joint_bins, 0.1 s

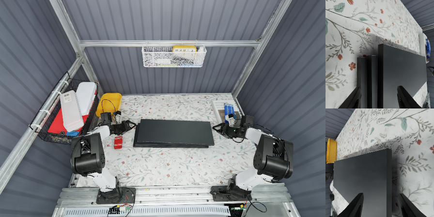R joints -21 93 47 -18 -48 7, 352 -298 85, 52 60 -61, -4 -70 -72, 51. L joints 12 98 52 -14 45 -11, 384 260 82, 50 -63 -60, -2 -70 71, 54. Camera -113 67 887, 63 -2 -78, -2 -100 1

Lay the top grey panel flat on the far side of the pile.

127 131 130 125 126 127 141 128 132 132 122 131 131 132
